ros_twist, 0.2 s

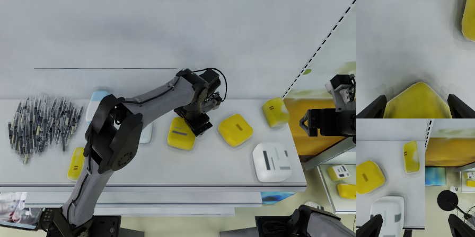R 259 -358 201, 47 2 -88, 1 -100 -1, 91. L 338 -23 33, 2 -9 -100, -82 -57 4, 84. Camera -17 31 715, 49 0 -87, 0 -100 0

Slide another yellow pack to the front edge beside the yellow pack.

right_twist: {linear: {x: 0.000, y: 0.000, z: 0.000}, angular: {x: 0.00, y: 0.00, z: 0.00}}
right_gripper: {position: 0.092}
left_twist: {linear: {x: -0.088, y: 0.077, z: 0.002}, angular: {x: 0.18, y: 0.13, z: 0.17}}
left_gripper: {position: 0.084}
